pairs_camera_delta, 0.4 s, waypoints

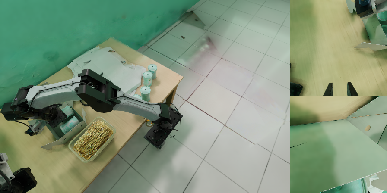R -391 89 733, -3 21 98, -69 -71 13, 44. L -416 264 541, -34 -5 94, 83 -48 28, 22. Camera 711, 0 -55 -83

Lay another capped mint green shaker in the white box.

R: position x=+2 y=+6 z=+7 rotation rx=+0.7 ry=+1.1 rz=-1.2 grip=+13 | L: position x=+0 y=+0 z=+0 rotation rx=+0.0 ry=+0.0 rz=-0.1 grip=+1
